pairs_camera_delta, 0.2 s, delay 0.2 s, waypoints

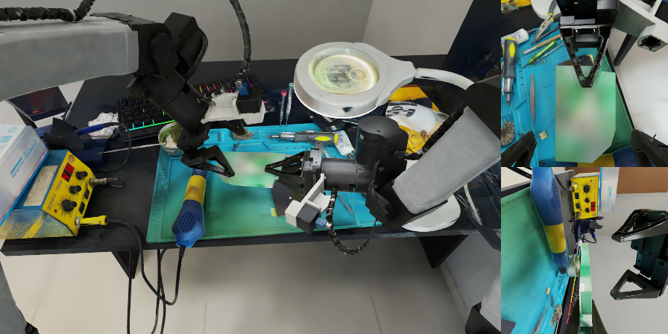R 39 7 590, -96 -6 26, -15 -69 -71, 8. L -29 -30 572, 62 56 55, -18 78 -59, 92. Camera 551, 0 -67 -74

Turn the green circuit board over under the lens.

R: position x=+1 y=+2 z=+2 rotation rx=-0.4 ry=+0.3 rz=+0.4 grip=-6 | L: position x=+0 y=+0 z=+0 rotation rx=+0.4 ry=+0.0 rz=+0.2 grip=+1
